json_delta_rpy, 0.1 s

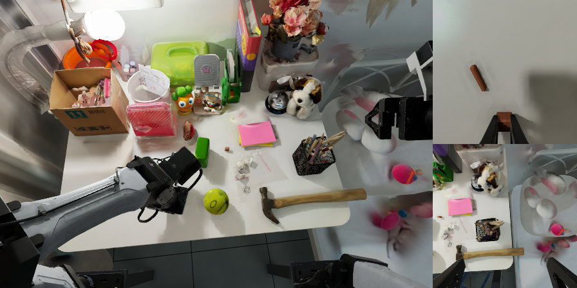R 281 -355 309, 49 0 -87, 0 -100 0, 95. L 201 101 15, 3 0 -100, -25 -97 -1, 14. Camera 55 -6 721, 41 -3 -91, -4 -100 2

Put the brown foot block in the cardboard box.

{"left": {"position": {"x": 4.4, "y": 2.6, "z": 13.9}, "rotation": {"roll": 0.0, "pitch": -1.1, "yaw": 0.0}, "grip": 0.00}}
